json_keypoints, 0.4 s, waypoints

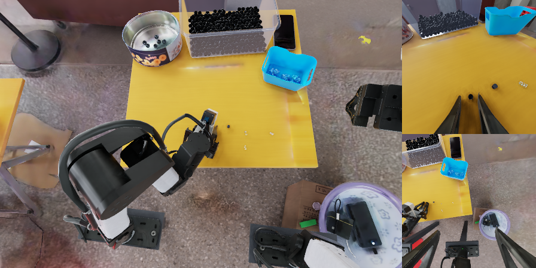R 267 -279 317, 45 -1 -89, -3 -100 -1, 92. L 321 24 13, 82 -30 -48, -34 -94 -1, 26. Camera 55 -5 713, 32 8 -94, 12 -99 -4
{"right": {"points": [213.0, -278.1, 424.5, 269.0, -223.1, 318.0, 265.3, -334.7, 316.9]}, "left": {"points": [221.7, 59.0, 71.1, 312.7, 1.8, 13.0, 328.6, 45.2, 13.5]}}

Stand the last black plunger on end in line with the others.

{"right": {"points": [212.9, -278.0, 424.6, 269.1, -223.0, 318.1, 265.4, -334.7, 317.1]}, "left": {"points": [206.5, 92.9, 132.2, 292.1, 46.3, 58.4, 304.2, 91.1, 58.8]}}
